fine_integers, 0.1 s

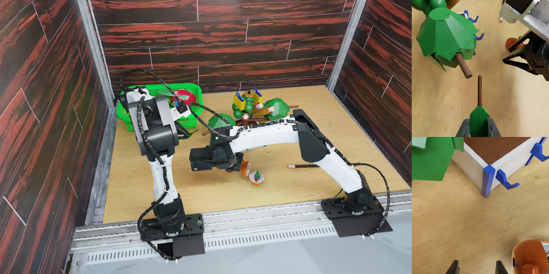R 202 84 89, 65 -29 -71, -41 -91 -1, 33. L 259 240 174, 8 -81 -58, -100 -10 0, 20. Camera -462 256 835, 72 -9 -68, -12 -99 0
20176,8440,8861,27069,-5837,11198,3299,25863,24027,17431,17347,-15755,8993,1984

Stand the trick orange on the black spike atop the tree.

19993,7952,8792,27092,-5906,11212,3296,25892,24043,17441,17353,-15768,8997,855
